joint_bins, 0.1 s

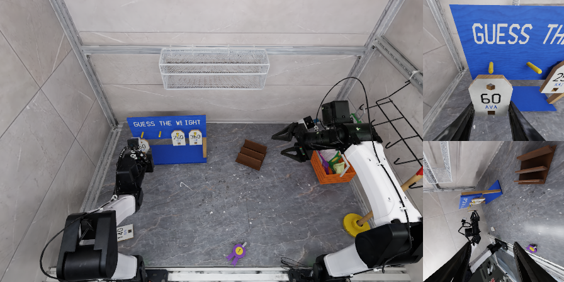R joints 4 87 94 -63 -42 45, 347 -170 314, 37 71 -61, -29 -53 -80, 64. L joints 4 82 31 38 2 0, 421 329 179, 97 4 -23, 4 -100 1, 51. Camera -121 65 891, 64 -1 -77, -1 -100 1

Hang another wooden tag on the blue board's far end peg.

128 128 128 128 128 128 179 128 129 129 128 128 128 26
